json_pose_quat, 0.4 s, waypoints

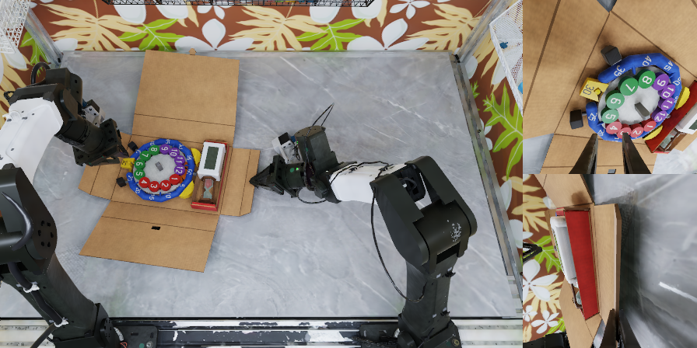R 353 7 22, 12 84 -53, -7 -52 -85, 2. L 388 311 85, 8 -28 -96, 36 -89 29, 19. Camera -4 -2 854, 41 -1 -91, -1 -100 0
{"right": {"position": [0.353, 0.007, 0.022], "rotation": [0.484, -0.873, 0.060, -0.033], "gripper": 0.002}, "left": {"position": [0.388, 0.311, 0.085], "rotation": [0.148, 0.971, 0.186, 0.015], "gripper": 0.019}}

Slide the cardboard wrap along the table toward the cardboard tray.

{"right": {"position": [0.344, -0.047, 0.036], "rotation": [0.490, -0.870, 0.050, -0.027], "gripper": 0.000}, "left": {"position": [0.375, 0.290, 0.097], "rotation": [0.272, 0.956, 0.108, 0.001], "gripper": 0.017}}
